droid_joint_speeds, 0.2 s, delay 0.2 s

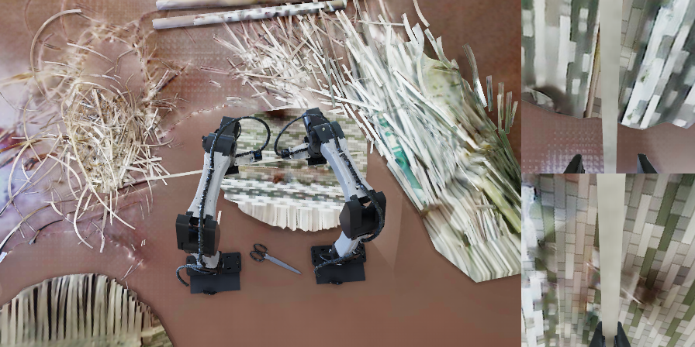R joints 13 111 93 -73 0 -79, 355 -150 105, -1 -1 -100, 100 3 -1, 7. L joints -14 107 92 -75 0 71, 339 145 123, 0 1 -100, -100 -8 0, 39. Camera 105 56 1088, 20 -2 -98, -7 -100 1

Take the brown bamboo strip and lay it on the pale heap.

[-0.03, 0.00, 0.01, -0.03, 0.02, -0.01, 1.00, 0.01, -0.02, 0.32, -0.37, 0.00, -0.03, 0.57]
